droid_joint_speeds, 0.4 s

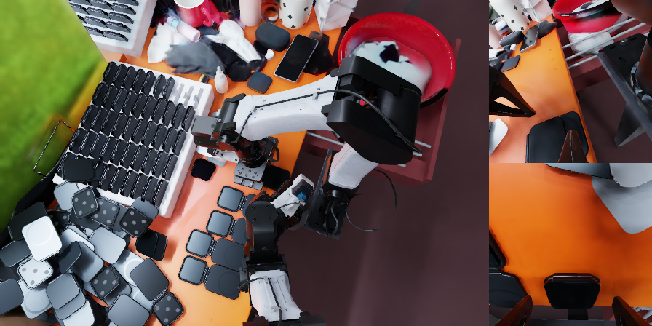R joints 4 92 48 -61 -1 3, 181 -203 30, -27 0 -96, 1 -100 0, 78. L joints -64 107 32 44 26 34, 117 -184 49, -4 -89 -46, -93 21 -31, 0. Camera 146 7 770, 11 -28 -96, -93 -36 0

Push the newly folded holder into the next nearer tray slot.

[0.01, 0.07, -0.12, 0.26, 0.01, -0.04, 0.17, 0.13, -0.24, -0.10, -0.23, 0.08, 0.18, 1.00]
